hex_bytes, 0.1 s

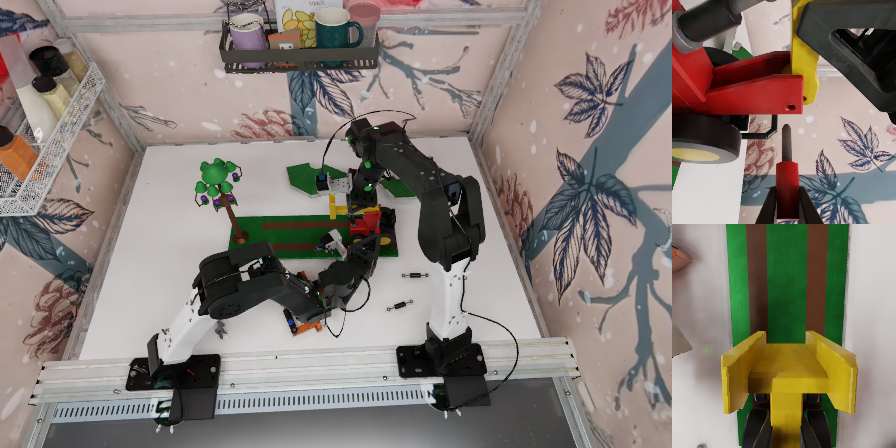R 44 756 554, -27 96 -3, -2 3 100, 16. L 103 772 470, 54 1 84, 1 -100 0, 13. Camera 893, 0 83 55, 100 0 0

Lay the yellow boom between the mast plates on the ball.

7F68038147EE80F800FFF800800800800800800FFF
